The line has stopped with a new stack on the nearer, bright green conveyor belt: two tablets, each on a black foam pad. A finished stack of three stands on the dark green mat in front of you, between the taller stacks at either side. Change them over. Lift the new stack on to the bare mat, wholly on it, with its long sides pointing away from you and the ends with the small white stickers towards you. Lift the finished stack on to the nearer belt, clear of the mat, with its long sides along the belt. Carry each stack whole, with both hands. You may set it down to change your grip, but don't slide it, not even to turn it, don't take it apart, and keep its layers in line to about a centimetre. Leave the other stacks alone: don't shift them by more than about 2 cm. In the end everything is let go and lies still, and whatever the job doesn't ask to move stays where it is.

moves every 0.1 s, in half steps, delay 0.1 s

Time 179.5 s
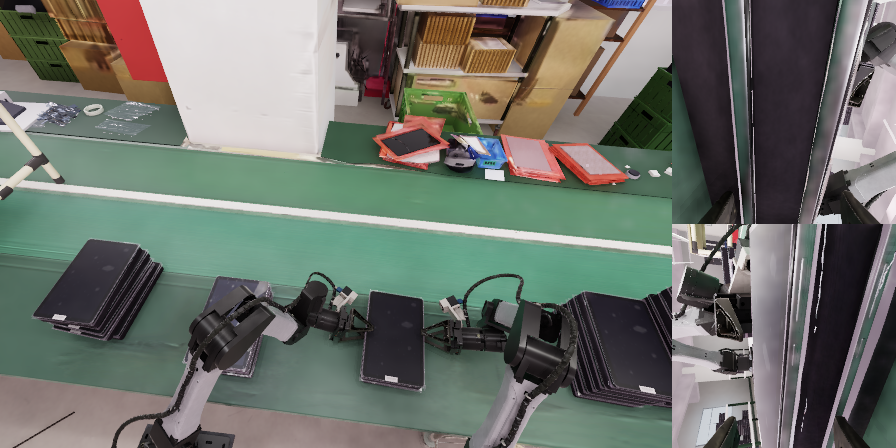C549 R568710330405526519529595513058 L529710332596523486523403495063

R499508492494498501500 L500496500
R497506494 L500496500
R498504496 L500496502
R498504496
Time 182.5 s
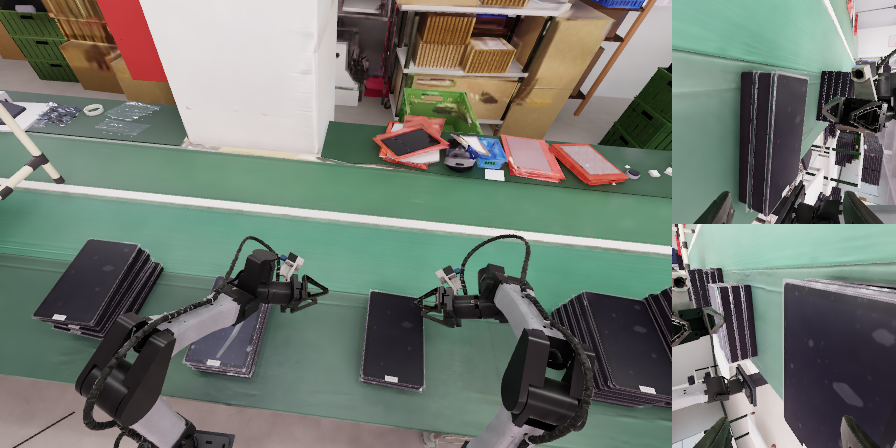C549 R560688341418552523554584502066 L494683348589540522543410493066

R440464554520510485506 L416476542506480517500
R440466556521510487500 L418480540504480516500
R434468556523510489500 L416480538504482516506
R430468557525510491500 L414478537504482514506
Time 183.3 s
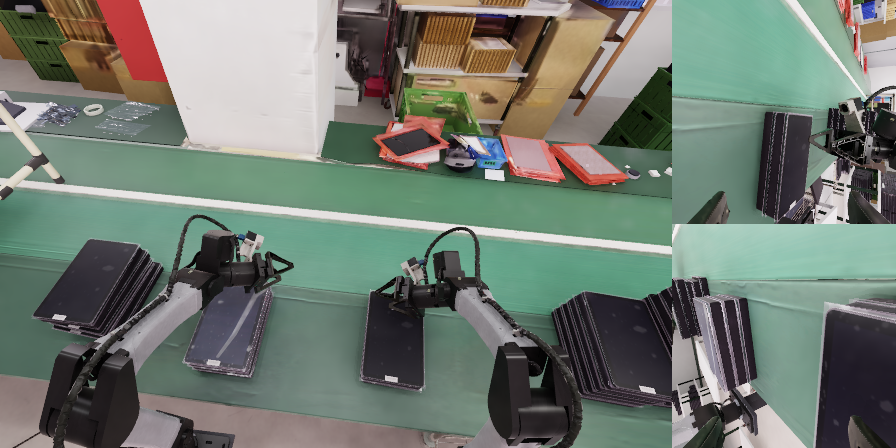C549 R538691347424560524561579498077 L472672357580545540550414495071

R424462552532512502500 L410488519500488504507
R421464548533512506500 L409488515500490502507
R423466546531512508500 L413490513502490500500
R420470542531512510506 L412498507500490498500
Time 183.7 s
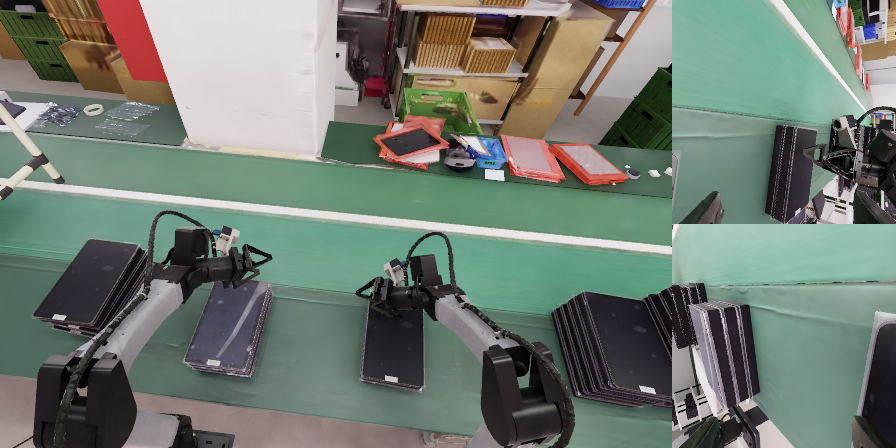C549 R525694348425560528562579497078 L457669361576544548551414498078

R420472542532512512506 L411504501500492496500
R422478538530510513500 L413508498500492496500
R421480534528510515500 L414518492497494492507
R421482530528512517500 L418528488497494490507
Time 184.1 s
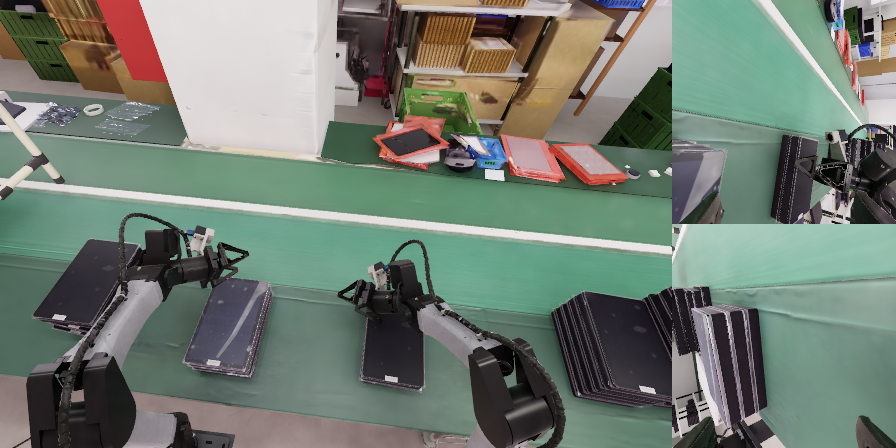C549 R515697348425558531560580498084 L444669361573542553550413501079

R423478527528512519500 L422536485495494489500
R421476526529510521505 L425554481490496487500
R421472526529510523500 L429566476488496485500
R422470521529510525500 L432572474486496484500
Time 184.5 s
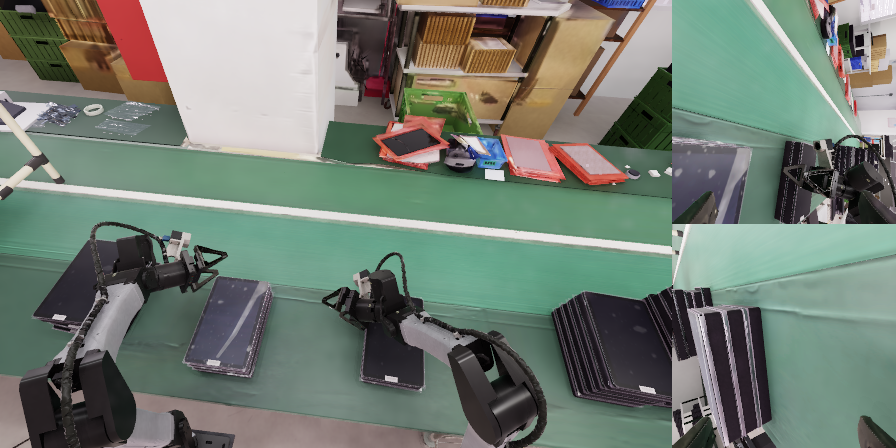C549 R503703346424555534557582497088 L430671360572538558545411502084

R421468516529510525500 L436580469486496482506
R421466512529512527500 L442580467488496481506
R423462511530512529500 L446580466488498481500
R420462508530512531500 L453584461487498479500
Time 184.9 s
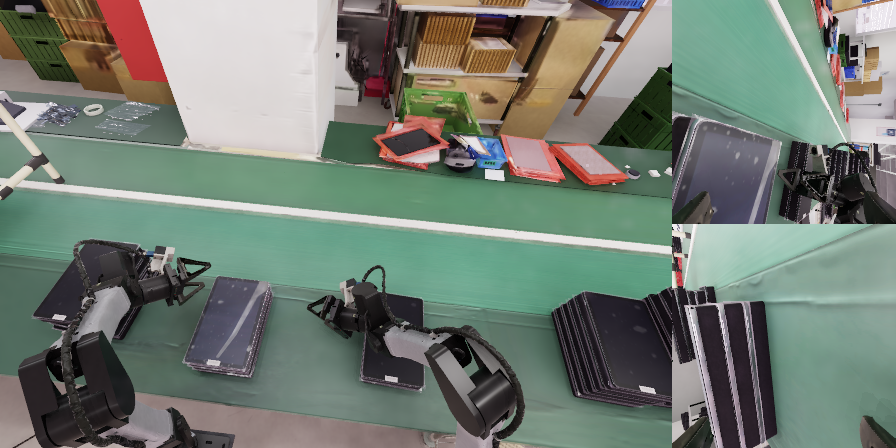C549 R493709342422550537553585497088 L419680356572536560539408508090

R420460504528512533500 L457584459487498479500
R422456503528512533500 L462584456489498477500
R417452496528512535500 L468584455489496477500
R415448494529512537500 L476584453489496477500
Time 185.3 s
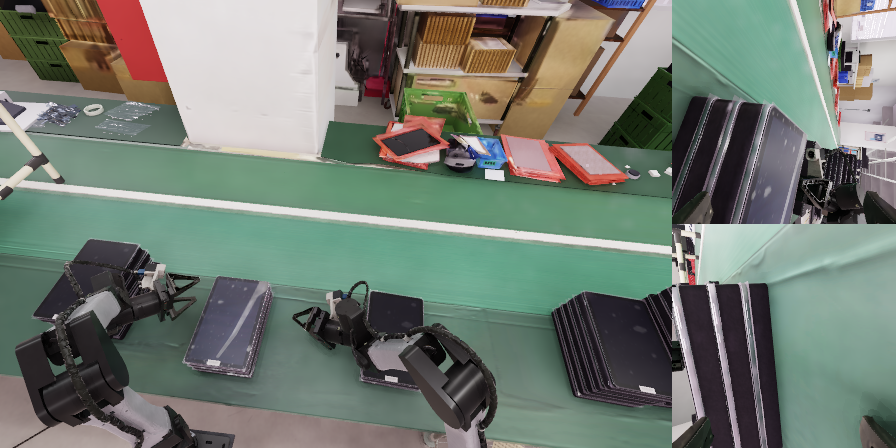C549 R482713338420544540547588498088 L412692352572533561533406511090

R418450492527512537500 L482578454489496477500
R437452497522512532500 L489560463492498481500
R500500500500500500500 L500500500500500500500
R500500500500500500500 L500500500
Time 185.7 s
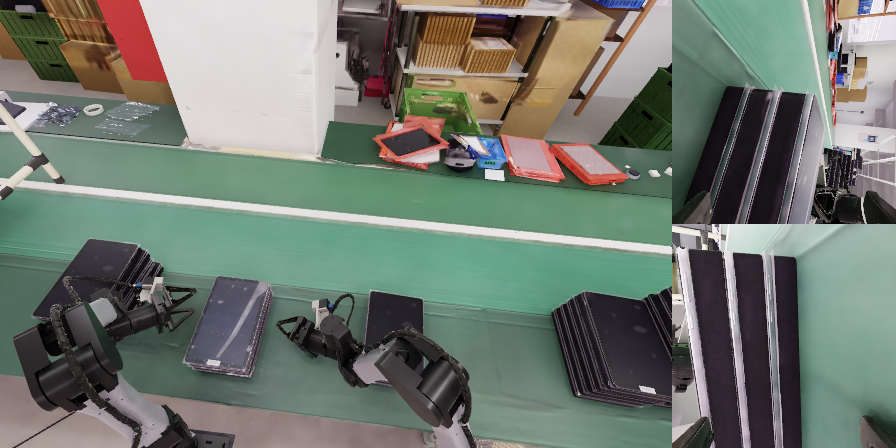C549 R473713334417535543540592502088 L410698348573531561531406511090

hold
L498504496496498497500
L499510494491498495500
L499512494491498493500
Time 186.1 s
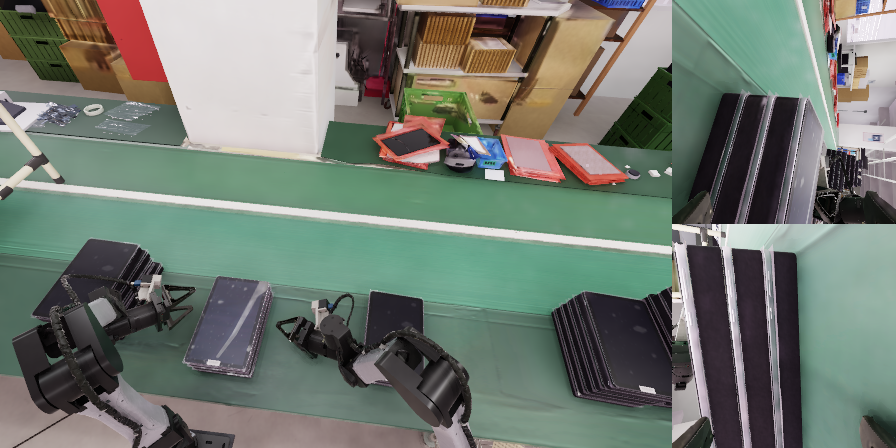C549 R474714334416536542540592501088 L409696349572531562534406508090

L499512494491498493500
R498494504504504502500 L499516490489498491500
R496488502504504502500 L499520488489498489500
R495484505504504503500 L499522488489498489500
R491480505507506505500 L501526488488498487500
R489476505507506507500 L498528486488498487500
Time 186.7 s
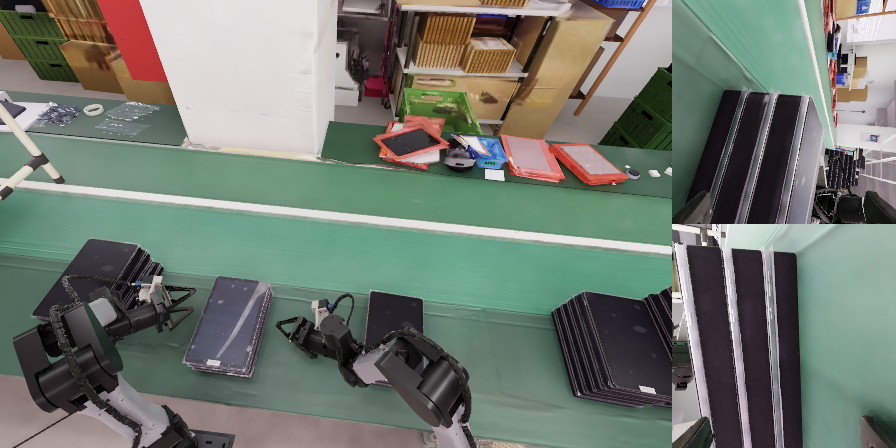C549 R474714334417536542540592501088 L410697349573531561532406511090

R484472504509508507500 L498530484488496487500
R480470504509506509500 L498530482490496487500
R476466503511506511500 L498532480488496485500
R472464503512506513500 L496532482490496485500
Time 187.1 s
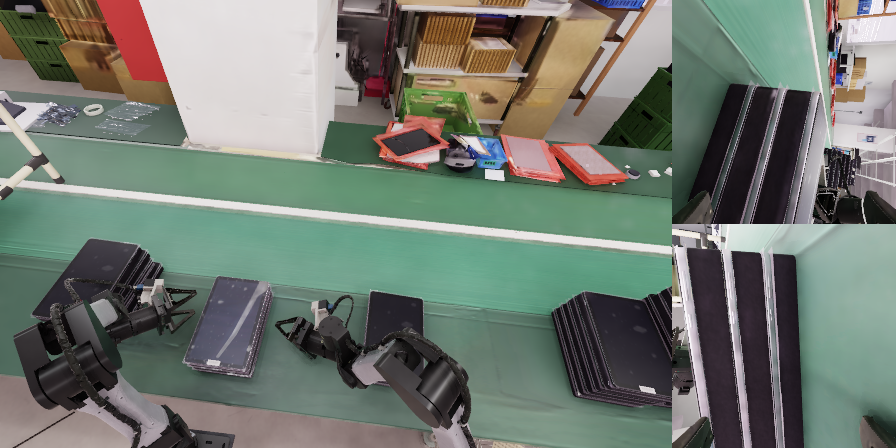C549 R473714334418536544540592500088 L410699348573531561530405513090

R472462505512504513500 L496530482490496485500
R468462506512504515500 L496536480488494483500
R467460510514504516500 L497540478486494482500
R465458510514504516500 L497544474483494478500
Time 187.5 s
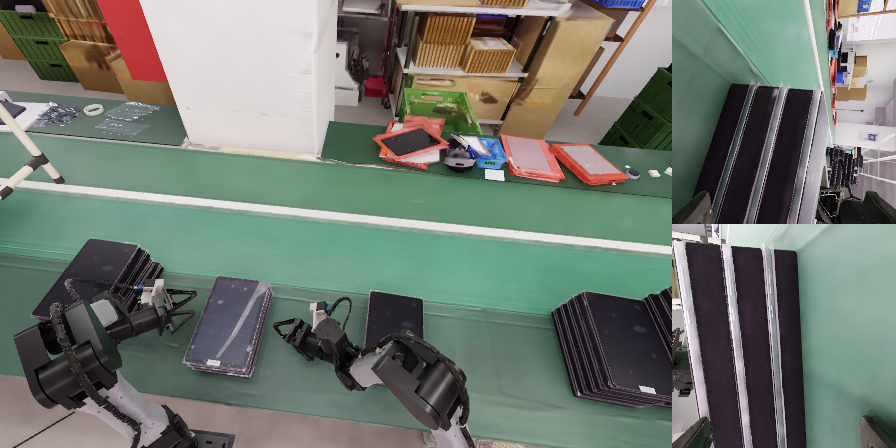C549 R471714333418535545539592500088 L410699348573531561531406511090

R467458508514504516500 L497546472483492478500
R467458510514504516500 L498552470481492474500
R465458510514504518500 L498546470481492478500
R500500500500500500500 L500500500500500500500
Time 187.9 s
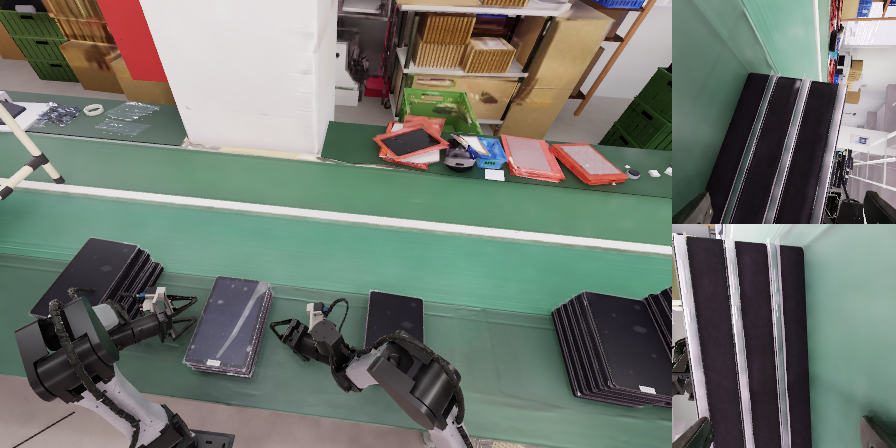C549 R469714333418534546538593500088 L410704345574531560526405517090

R500500500 L500500500500500500500
hold
hold
R500478498509502511505 L504500498
R500458500517504520505 L510500497
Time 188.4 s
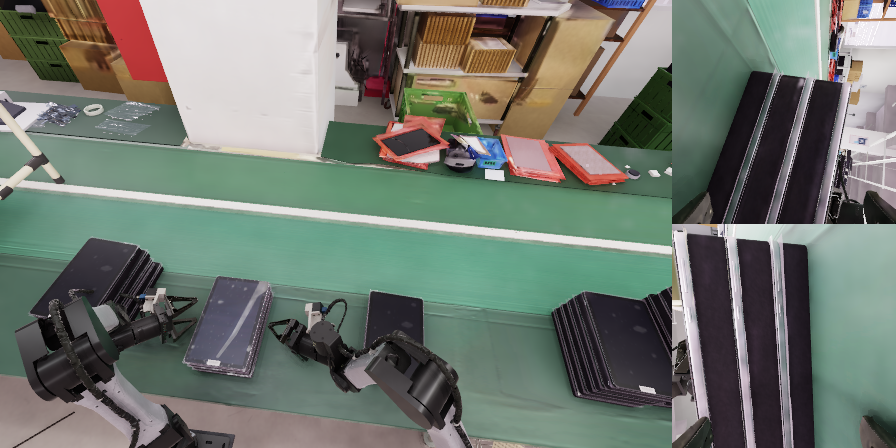C549 R468713333418533546537593501090 L410704345574531560526405517090

R500460500517504520500 L515500494
R498462504514504518500 L519500492
R495462507512504517500 L517504492497498494500
R493464507512504515500 L515506492497498494500
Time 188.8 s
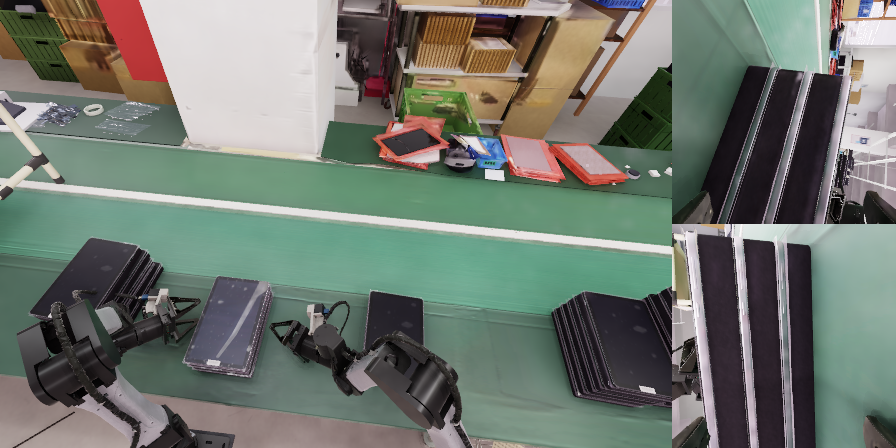C549 R469713332417530547535594502092 L413704344573531560526405516090

R493464507512504515500 L511508493497496492500
R493464507512504515500 L511508493499496492500
R493464507512502513500 L507506493499496492500
R491464505512502513500 L505504493499498492500
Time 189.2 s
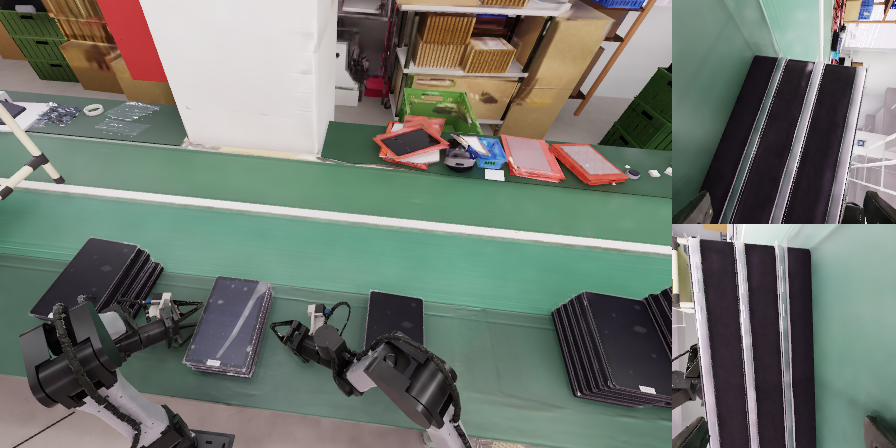C549 R470713333418529549534594502092 L415707343573531561524405519090

R490466503509500511500 L503502496501498492500
R492470503509500509500 L505504493501498490500
R484480502505498505500 L505506493499498490500
R478488503 L505506493499498490500
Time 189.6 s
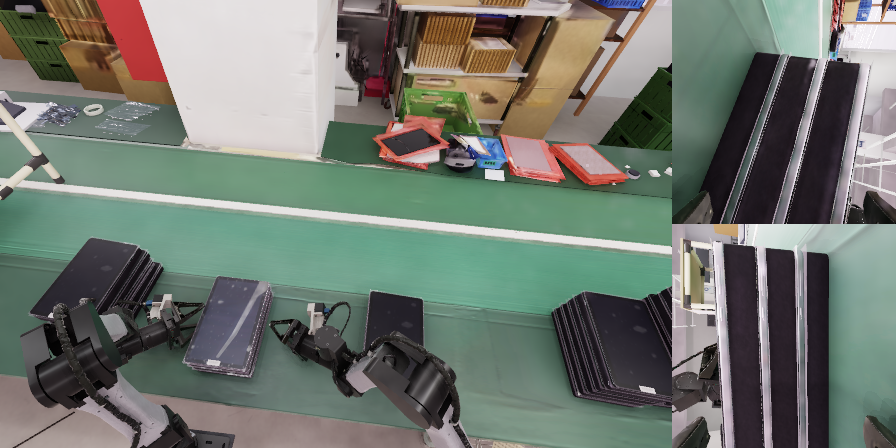C549 R469710333417524550530595505092 L415707342573530561524404518090

R476492503 L503506494499498490500
R472494505 L503506494497498490500
R477496507 L503506496497498490500
R477498507 L503506496497498492500
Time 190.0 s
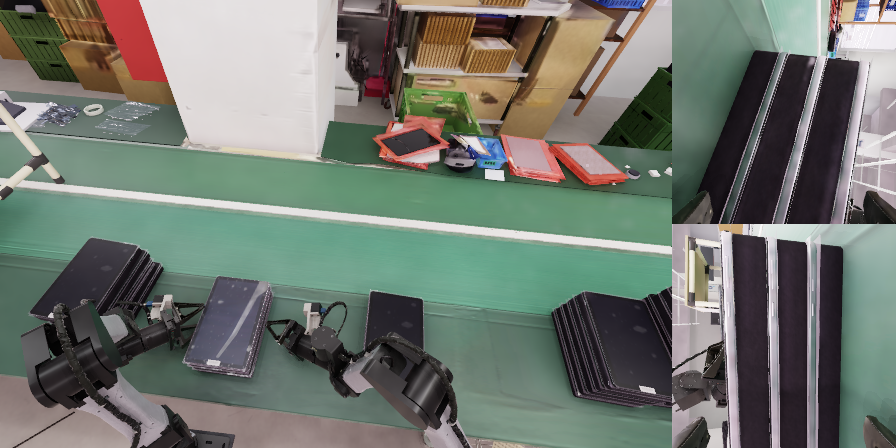C549 R466709333416522550529595506092 L415707342573529562523404517090

R481500506 L503506496497498492500
R483502506 L502506496497498492500
R483504506 L500506498497500494500
R487506506
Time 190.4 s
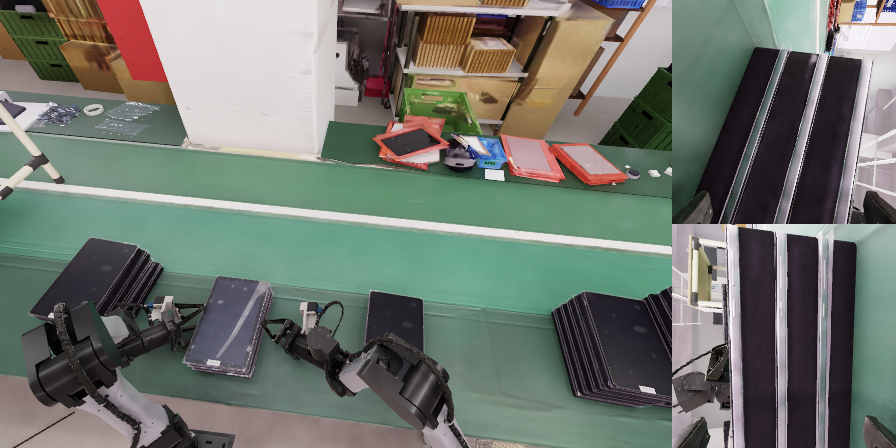C549 R463709333416521550528596507092 L416707342574527562520404518090

R490506503
R495504505 L498496500
R495504505 L498496502
R495504505 L498496502
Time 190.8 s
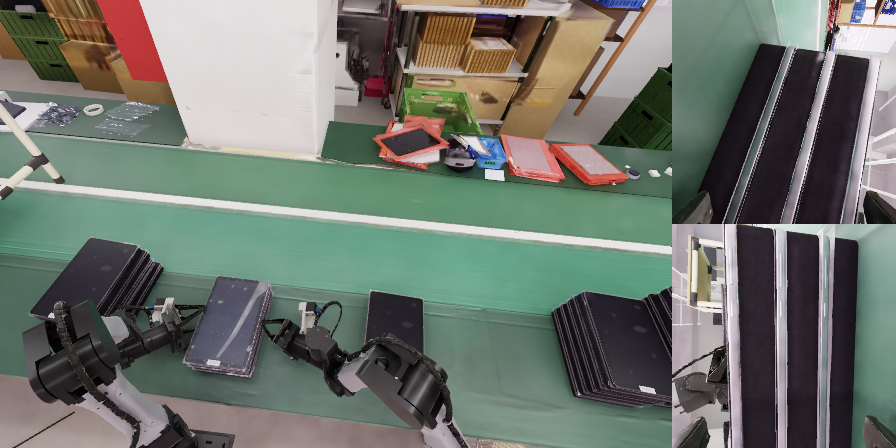C549 R463709333416521550529596507092 L416708341574527561519404520090

R495504505 L496496502
R494504503 L498496502
R496504502
R498504500
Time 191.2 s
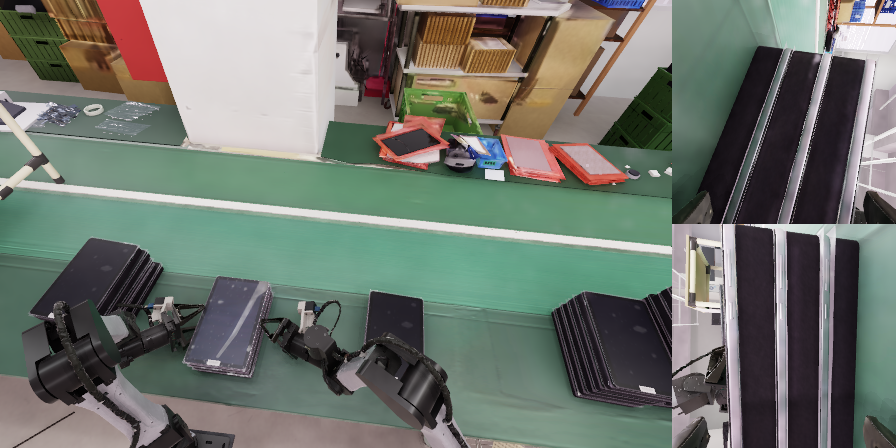C549 R462709333416522550529595506092 L416708342574527561519404519090

hold
hold
hold
hold
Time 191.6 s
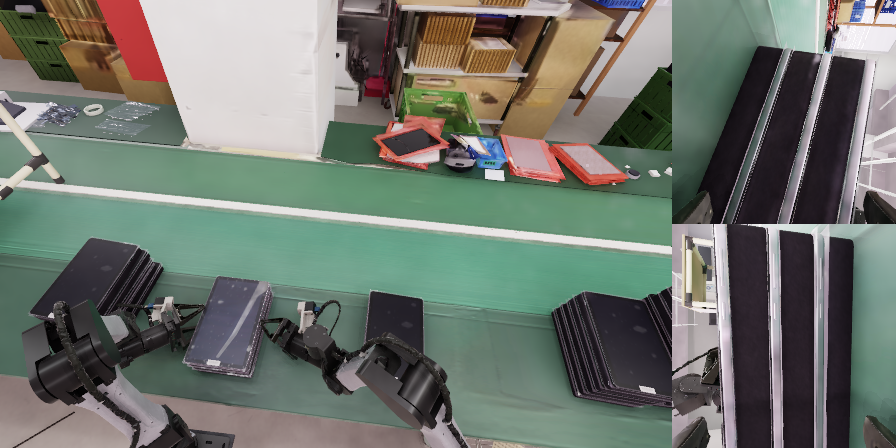C549 R462710333416523550530595506092 L416708342574527561519404519090

R490496501
R484496502 L502500500
R482498502
R484500500 L504500500
R486504502
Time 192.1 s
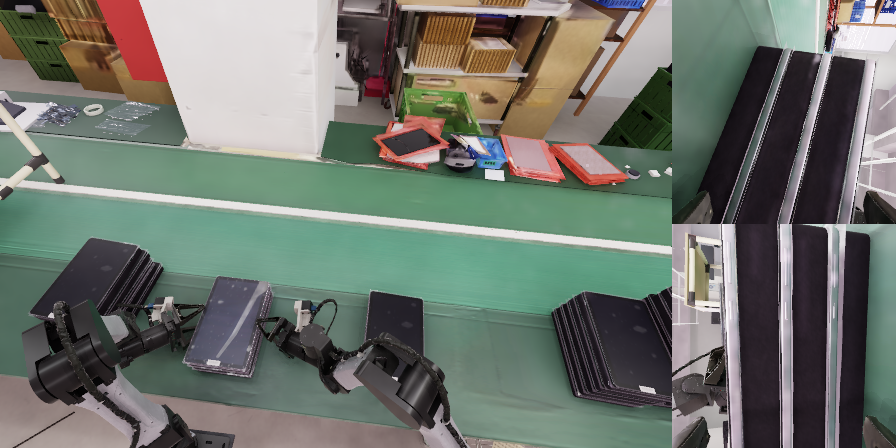C549 R460709334416522549529595507092 L416708342574527561519404519090

R486504502 L504500498
R486504504
R488504503 L504500498
R492504501 L504500500
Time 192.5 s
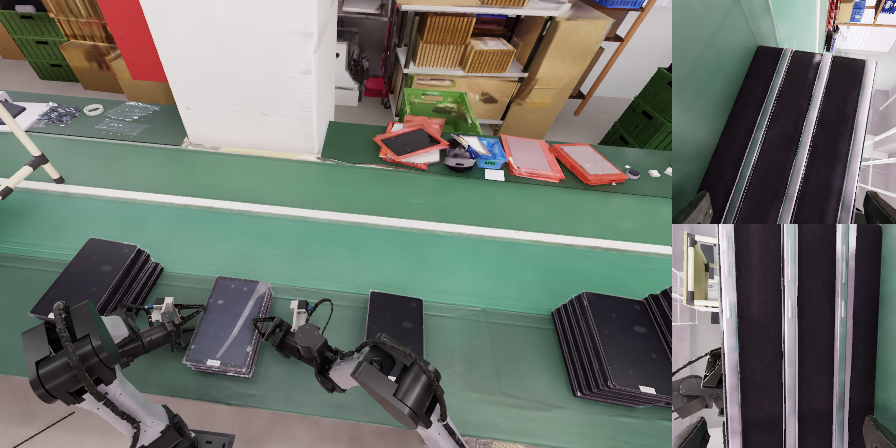C549 R457709334416522549529595507092 L416708341574527562519404519090

hold
hold
hold
hold
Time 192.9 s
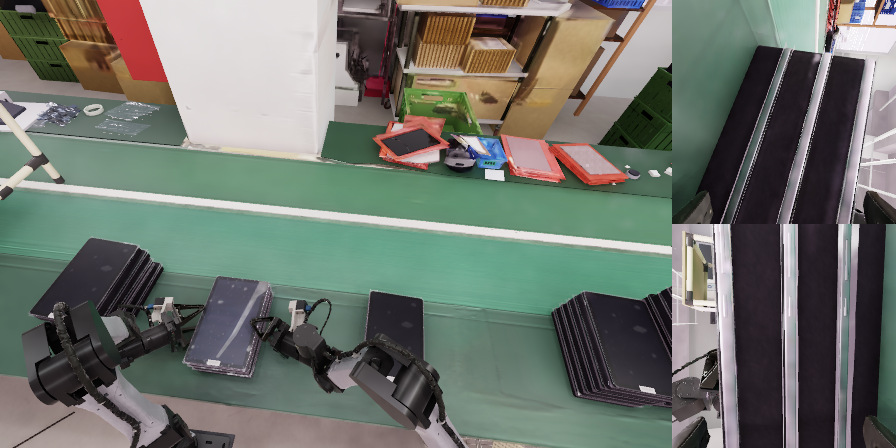C549 R456709334416523549530595506092 L416707342574527562519404519090

R496500502 L506500499
R492500503 L510500499
R488500501 L512500499
R488500499 L510500501
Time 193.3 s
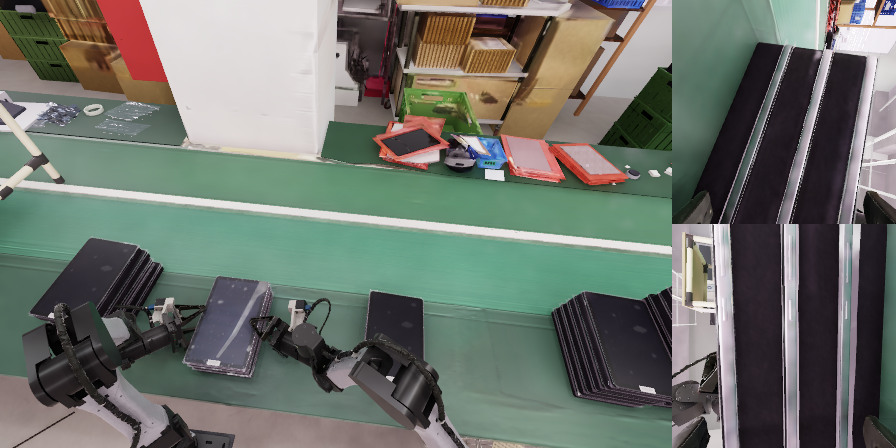C549 R455709335416523550530595506092 L417707341574527562519404519090

R490502499 L508500501
R492502501 L508500503
R500500500 L500500500
L500500500
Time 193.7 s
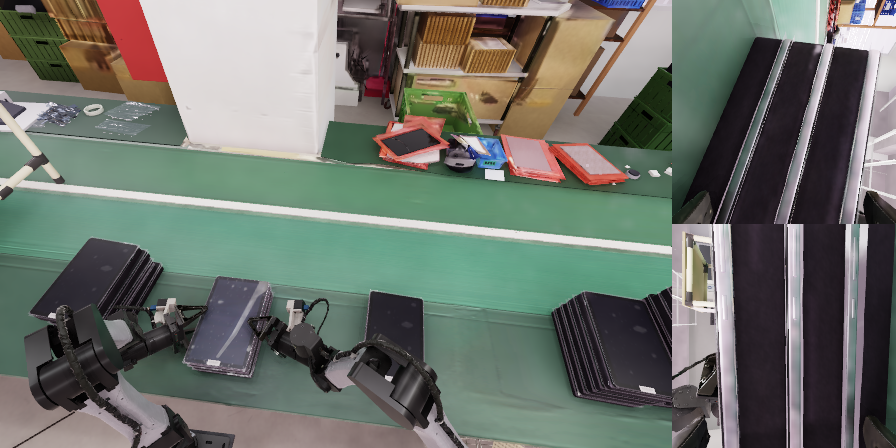C549 R455709334416523550530595506092 L418707341573527562519404519090

R502500500
R504498498
R504498498
R505498495
R507496495
R509496495
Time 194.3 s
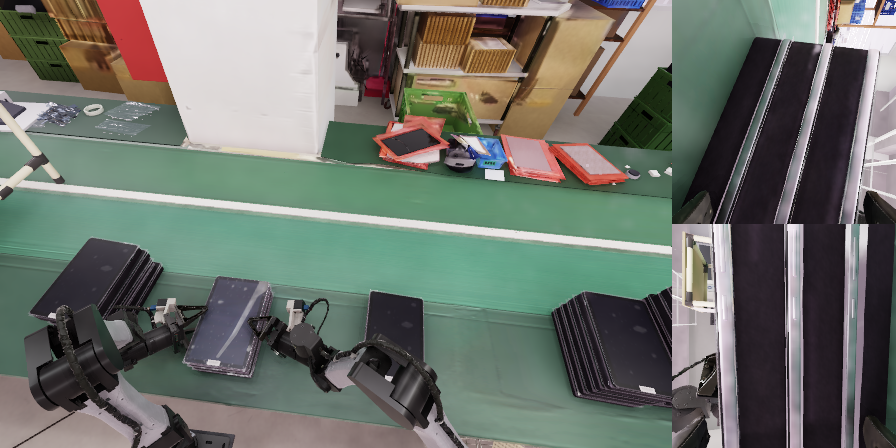C549 R455709334416523550530595506092 L418707341573527562520404519090

R511494495
R511494493
R511494493
R511492495
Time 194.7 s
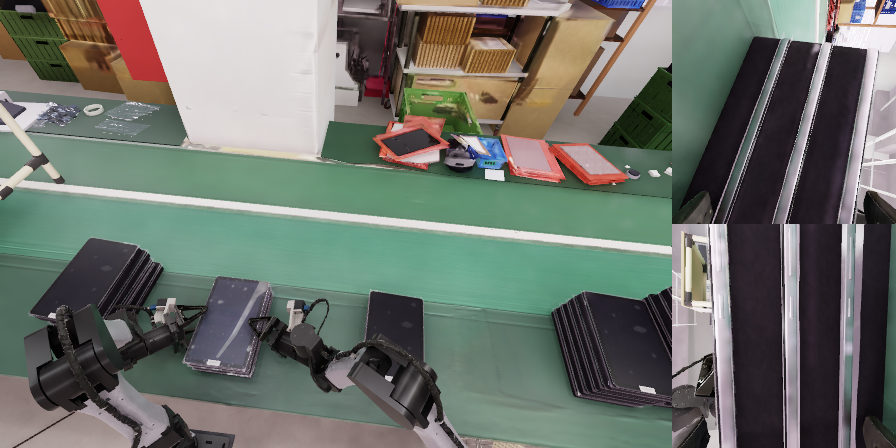C549 R455710334416523550530595506092 L418707341574527562520404519090

R509488495 L504504502
R509488495 L507504505
R506484497 L510504503
R502478500 L500500500
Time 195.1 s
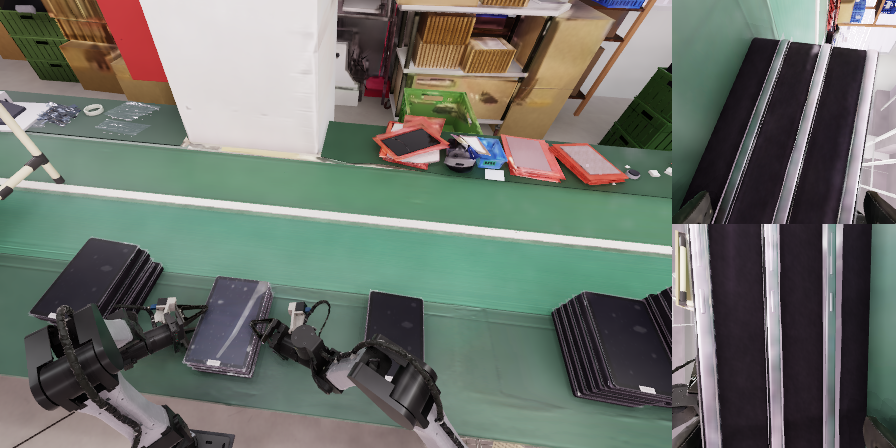C549 R456712333417525549532595505092 L418707341574527562520404518090

R500474502 L500500500
R500482502
R500494500
hold
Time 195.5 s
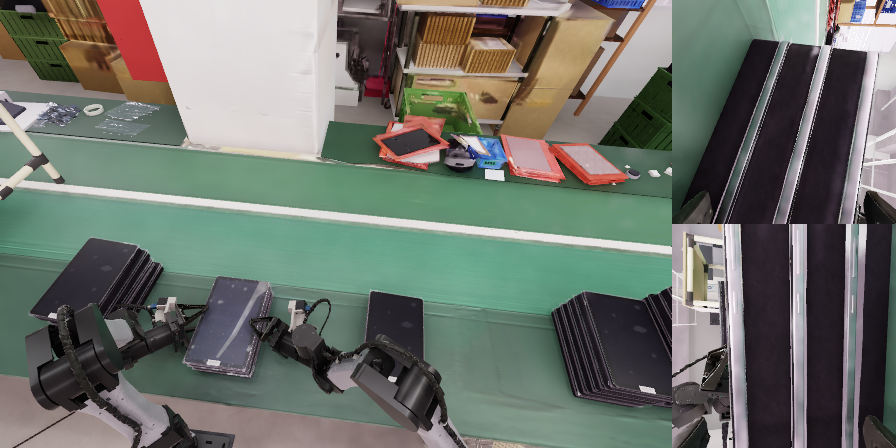C549 R456708333416523550530595506092 L418707341574527562520404518090

R502504500
R500504500
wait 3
R500508504
R501514506
R501518508
R497516506
R495516505
R495516505
R495516505
R495516505
R495516505
R495516505
R495514505
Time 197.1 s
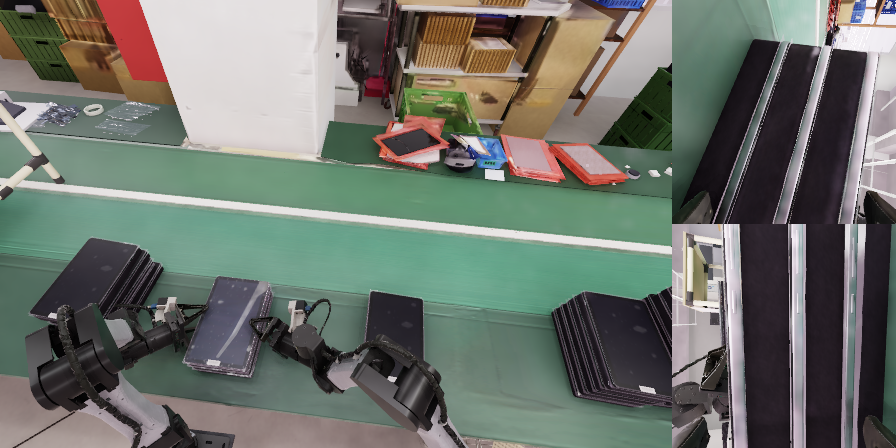C549 R456709334416523550530595506092 L418707342574527562520404519090

R496508502
hold
hold
hold
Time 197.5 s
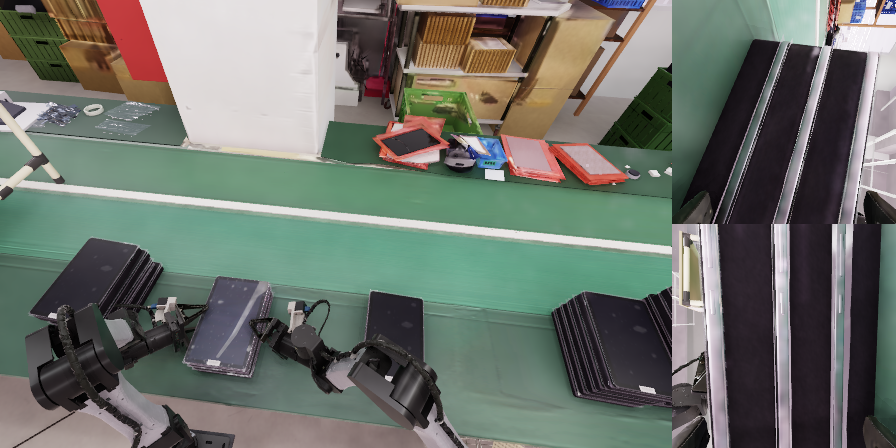C549 R455710334416524550530595506092 L418707342574527562520404519090

hold
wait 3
R489490493502496504500 L502498500
R478480488505494507500
R476476487505492509500 L502498500500500498500
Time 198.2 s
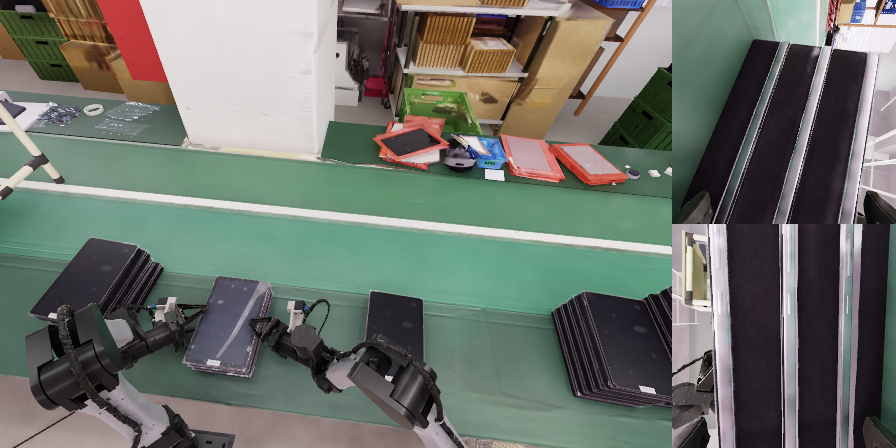C549 R455709334416522549529595507092 L418707342574527562520404519090

R483478490503494508495
R480476488505494509495
R480476488505494509491
R482474488505492509493
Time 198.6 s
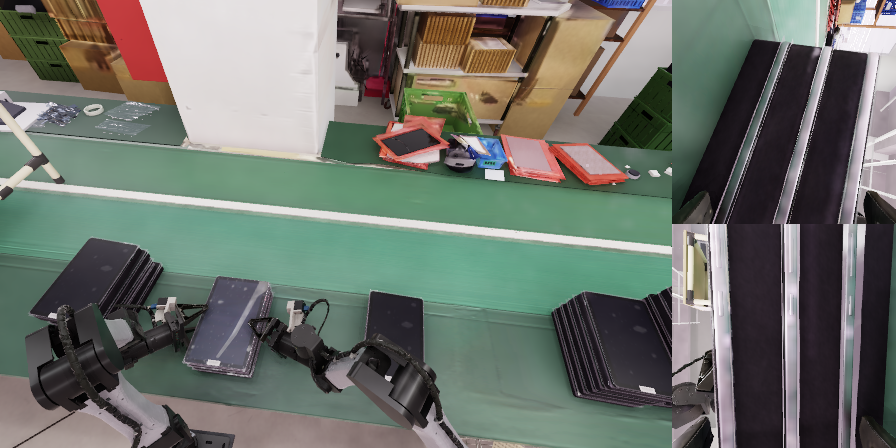C549 R455710334416522549529595507087 L418707342574527562520404519090

R482472486505492509491
R482468486505492511493
R480468486505492511491
R480468486505492511495
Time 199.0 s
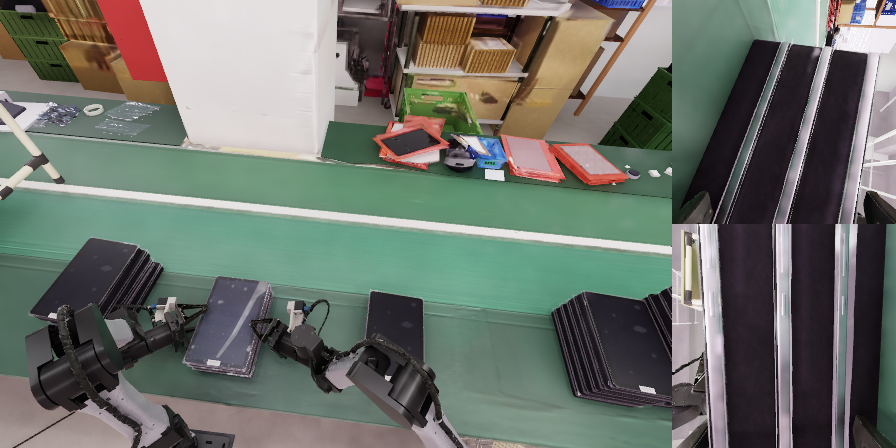C549 R455711334416523549529595506080 L418707342574527562520404519090

R480468486505494511495
R480468486505494511495
R480468486505494511506
R482470488505494511500
R485472490505494509500
R489476493503496508500
R491480495503498506500
R494484497
R498488500502500504500
R500492502502502502500
R505496505500504500500
R505496505
R502496502
R502496500
R502496500
R502496502
R502496502
R502496502
R502496500
R502496500
R510504501498502498500 L502498500
R520512502497502494500 L502496500500500496500
R518512500497502494500 L502496500
R516512498497502494500 L502496500
R508482499502500504500 L502496500
R500454500507500511500 L502496500
R494434501512500517500 L502496500
R490422503515500520500 L502496500
R490422503515500520500 L502496500
R492424503515500520500 L502496500
R493424505514500518500 L502496500
R493424505514500518500 L502496500
R493424505514500518500 L502496500
R492424503514500518500 L502496500
R493424505514500518500 L502496500
R493424505514500518500 L502496500
R493426505514500518500 L502496500
R493426505514500518500 L502496500
R493426505514500518500 L502496500
R493426505514500518500 L502496500
R497442504510500515500 L502496500
R498454504507500511500 L502496500
R498462502507500509500 L502496500
R500470500505500507500 L502496500
R500476500505500505500 L502496500
R502482500502500504500 L502496500
R502488500502500502500 L502496500
R504494498500500500500 L502496500
R504500498 L502496500
R504500498498502498500 L502496500
R504500498 L502496500
R504500498 L502496500
R504500498 L502496500
R506500499 L502496500
R506500499 L502496500
R504500500 L502496500
R504500498 L502496500
R504500498 L502496500
R510502497
R518502496 L500498500
R508476499502500504500
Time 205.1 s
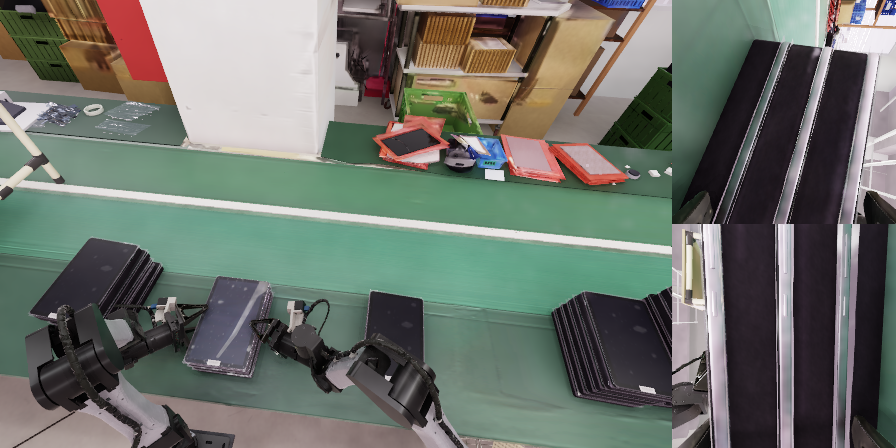C549 R455710334416522549529595507078 L418707342574527562519404519090

R500456500507500509506
R498456502507500507506
R498456502507500507500
R498456502507500509506
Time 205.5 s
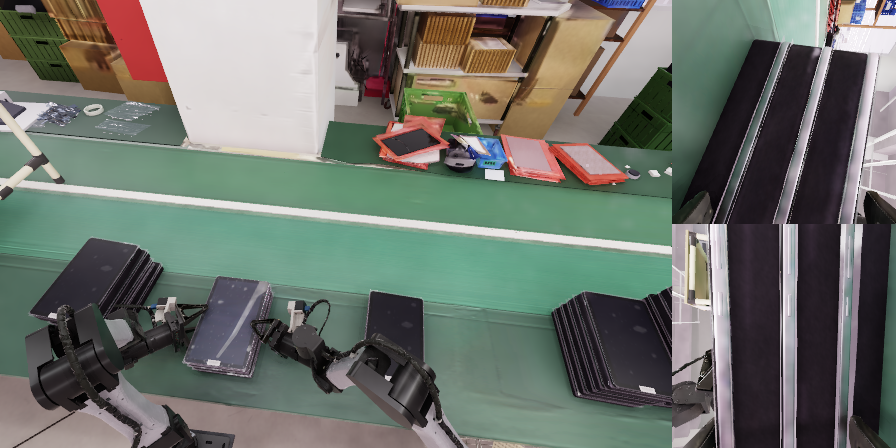C549 R455710334416521549528596507075 L418707342574527562519404519090

R498456502507500509500
R498456502507500509500
R498456502507500507500
R498456502507500509500
R495450505509500511500
R491442505510500515500
R491444505510500513500
R491442505510500513500
R491442505510500513500
R491444505510500513500
R491444505510500513500
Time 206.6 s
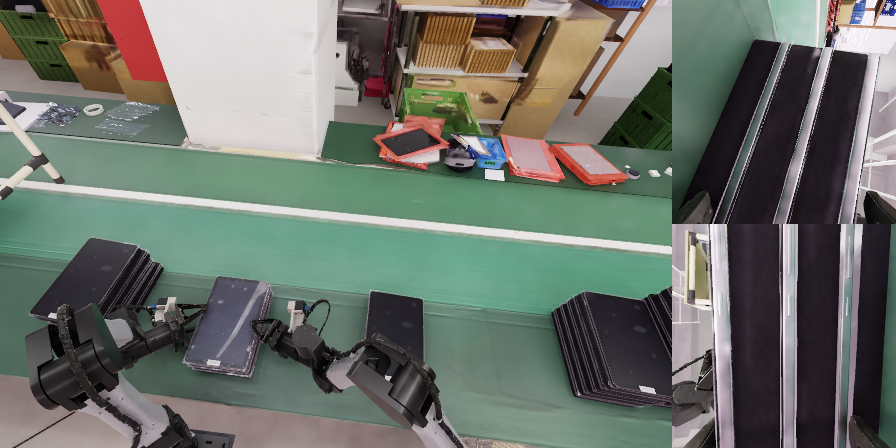C549 R455710334416521549528596507075 L418707342574527562519404520090

R491442507510500513500
R491444507510500513500
R491446507510500515500
R491448505510500515500
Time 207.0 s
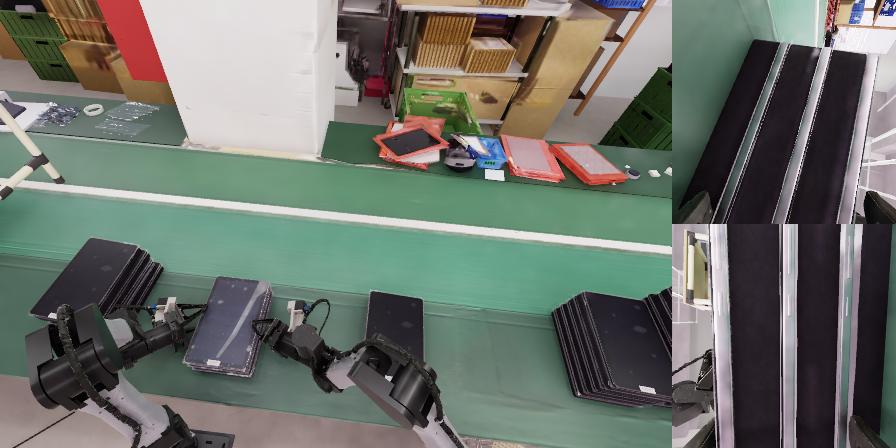C549 R455710334416522549529595507075 L418707342574526562518404520090

R491448507510500515500
R493462505507500511500
R495474505505500507500
R497482504503500506500
R498488504
R498494502500500504500
R498500500500500502500
R500506500500500500500
R500512500498500498500
R502514500
R502514500
R502514500
R502514500
R500514500
R502514500
R502512500
R502512500
R500512500
R496504497500498500500 L502500500
R493496493500496502500 L504498500
R491492493 L504498500
R489486491502494504500 L504498498500500498500
R487482490503494506500 L506498497
R485476490503494508500 L508498497500500496500
R482472488505492509500 L508498497
R485472490505492509500 L508498497
R485472490505492509500 L508498497
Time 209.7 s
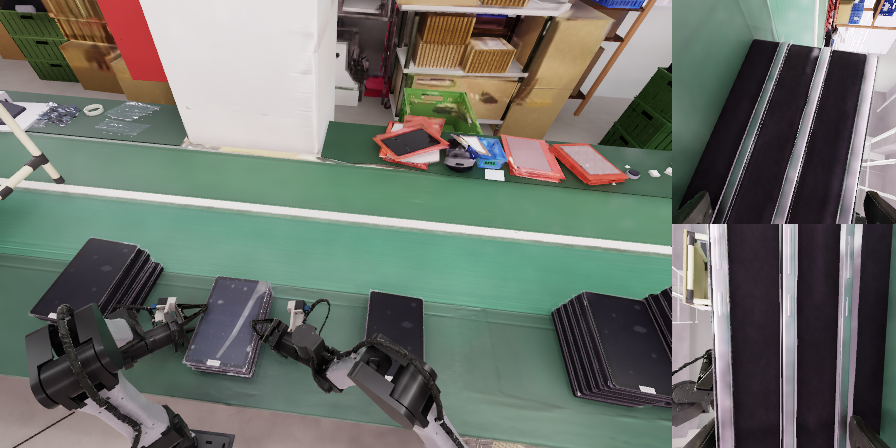C549 R455710334416522549529595507075 L418707342574526562518404520090

R485472490505492509500 L508498497
R485472490505492509500 L508498497
R485472490505492509500 L508498497
R485472492505492509500 L508498497
R485472492505494507500 L508498497
R485472492505494509500 L508498497
R485472492505494507500 L508498497
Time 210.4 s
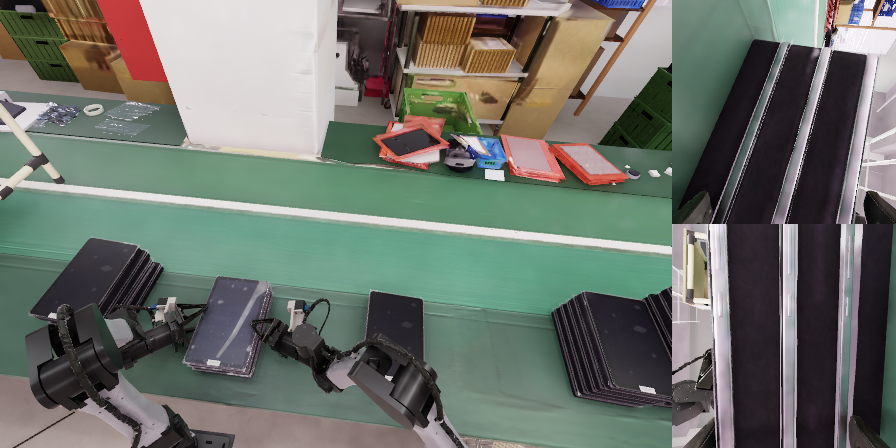C549 R455710334416522549529595507075 L418707342574526562518404520090

R485472492505494507500 L508498497
R485472492505494507500 L508498497
R487472492505494507500 L508498497
R485472492505494509500 L508498497
R487472492505494507500 L508498497
R485472492505494507500 L508498497
R487472492505496507500 L508498497
R487472492505496507500 L508498497
R487472493505496507500 L508498497
R487472492505496507500 L508498497
R489476495505496507500 L508498497499502494500
R494480499505498505500 L509496495497502494500
R494484501505500505500 L509496495497502494500
R494484501505500505500 L509496495497502494500
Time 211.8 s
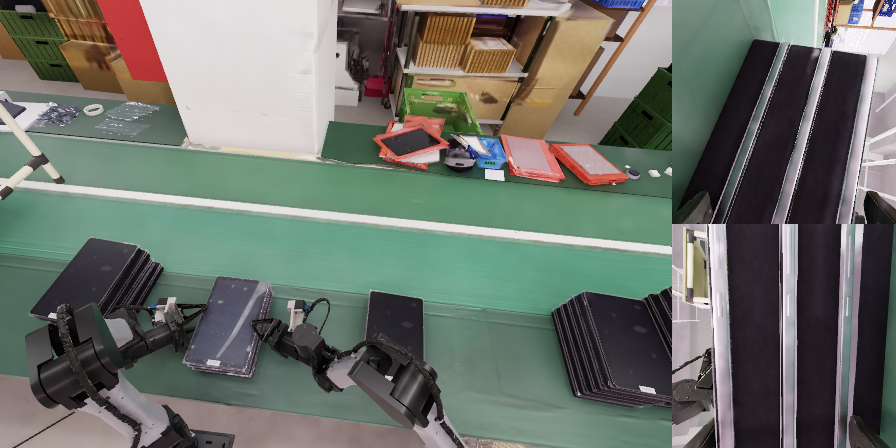C549 R455710334415522548529595507075 L418707342574526562517404520090

R494484501505500505500 L509496495497500494500
R494484501505500505500 L509496495497500494500
R494484501505500505500 L509496495497502494500
R494484501505500505500 L509498495497502494500
R494484501505500505500 L509496495497500494500
R494484501505500505500 L509498495497500494500
R494484501505500505500 L509498495497500494500
R494484501505500505500 L509498495497500494500
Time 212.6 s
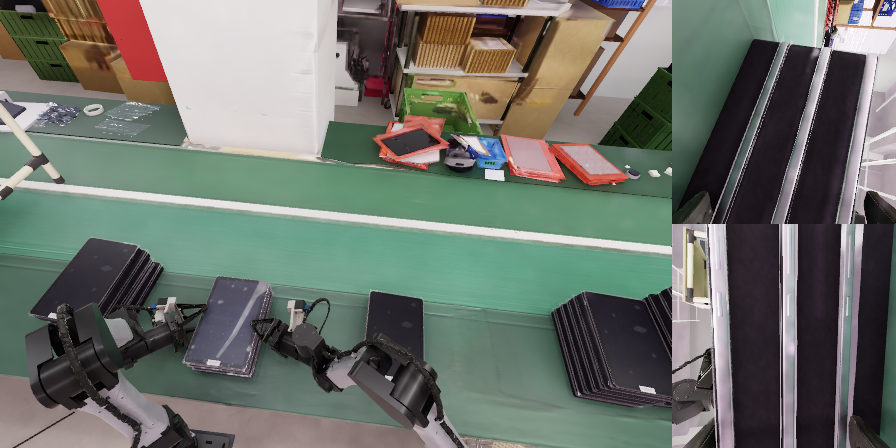C549 R455710334415522548529595507075 L418707342574526562517404520090

R494484501505500505500 L509498495
R494484501505500505500 L509498495
R494484501505500505500 L509498495
R494484501505500505500 L509498495
R494484501505500505500 L509498495
R494484501505500505500 L509498495
R494484501505500505500 L509498495
R494484501505500505500 L509498495
R494484501505500505500 L509496495
R494484501505500505500 L509498495
R494484501505500505500 L509498495
R494484501505500505500 L509498495
R494484501505500505500 L509498495
R487476493505496507500 L517494492497502490500
R482470488505494509500 L523492489494504487500
R478466483507490511500 L529492486494504485500
R475462479508490513500 L530490484492504483500
R473460477508488513500 L534488484492504481500
R469456474508486515500 L538486481491506479500
R464454470508484517500 L542484479491506477500
